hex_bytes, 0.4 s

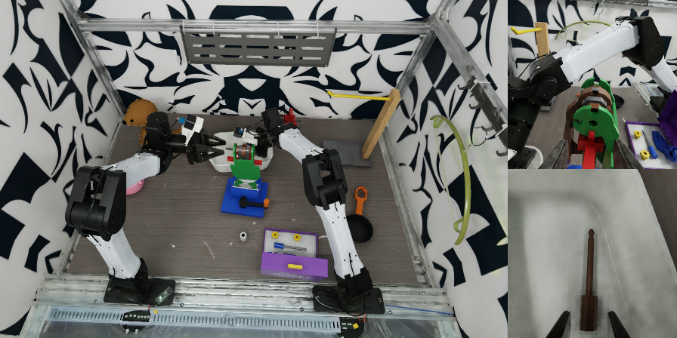R -22 873 701, -60 73 32, 18 -26 95, 29. L -97 663 533, 100 1 -9, -9 -2 -100, 37. Camera 925, 0 82 57, 100 0 0

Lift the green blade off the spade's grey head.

5D08C34105008C9A09AC180480080180080080095D
